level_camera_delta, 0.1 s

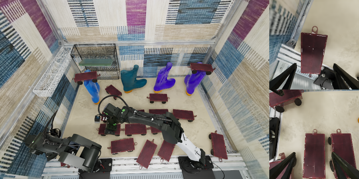R -197 783 320, -58 81 -1, -1 0 100, 92. L -439 791 181, -7 99 15, 85 -2 52, 92. Camera 879, -1 78 63, 100 2 0

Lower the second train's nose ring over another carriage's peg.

R498501501500500500501 L490492510507512505501
